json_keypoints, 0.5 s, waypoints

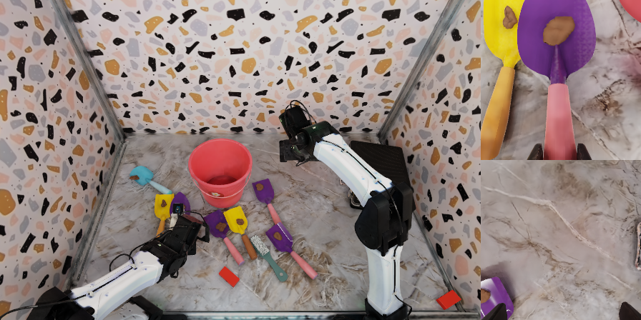R 475 -141 197, 54 -15 -83, -7 -99 13, 83. L 245 248 62, 63 15 -76, 11 -99 -11, 21. Camera -132 58 876, 65 0 -76, 0 -100 0
{"right": {"points": [410.7, -122.3, 296.9, 478.8, -89.8, 190.3, 471.2, -191.4, 204.1]}, "left": {"points": [169.2, 229.6, 153.2, 247.4, 228.0, 59.9, 243.0, 268.2, 64.5]}}

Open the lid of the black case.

{"right": {"points": [434.1, -170.3, 267.2, 495.1, -164.7, 151.7, 483.5, -261.2, 187.3]}, "left": {"points": [169.6, 228.9, 154.8, 247.5, 237.1, 63.4, 245.4, 256.9, 65.5]}}
